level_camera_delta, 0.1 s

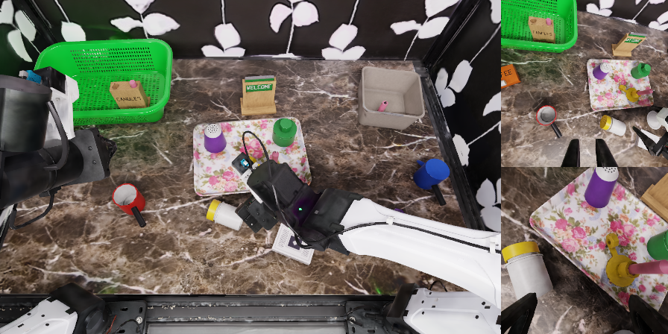R 25 612 252, -34 77 54, 71 -17 69, 88. L -222 412 240, 16 75 64, 97 -24 5, 16. Camera 719, 1 89 45, 100 -1 0

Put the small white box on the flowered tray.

R526515463485479496501 L500500500500500500501
